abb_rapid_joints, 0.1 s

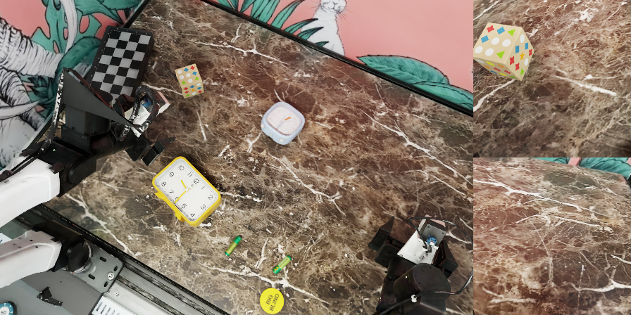R joints 5 88 17 46 12 -7, 369 -300 83, 91 -12 -41, -4 -98 20, 96. L joints 4 67 27 -1 12 25, 321 287 105, 74 -17 -65, -38 -91 -18, 95. Camera 134 -11 753, 29 15 -94, 47 -88 0
T_ROB_R: MoveAbsJ [5.2,88.2,17.4,46.2,12.4,-6.7], vmax, fine, tool0;
T_ROB_R: g_MoveTo 96.0;
T_ROB_L: MoveAbsJ [4.0,67.0,26.9,-1.4,12.4,25.3], vmax, fine, tool0;
T_ROB_L: g_MoveTo 95.2;

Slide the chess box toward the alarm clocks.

T_ROB_L: MoveAbsJ [3.9,68.3,36.1,-31.8,21.0,46.5], vmax, fine, tool0;
